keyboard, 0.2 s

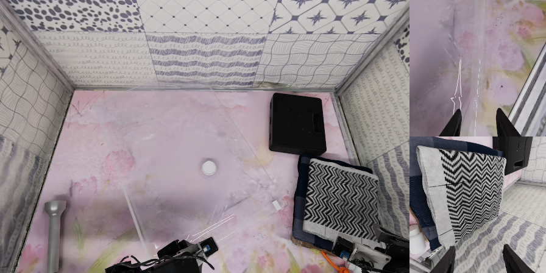R 392 567 16, 20 75 63, 22 -66 72, 56. L -25 657 -20, 47 84 27, 49 1 -87, 39. Camera 766, 0 90 44, 100 0 0

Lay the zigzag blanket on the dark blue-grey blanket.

R> d1 x1 L> f1
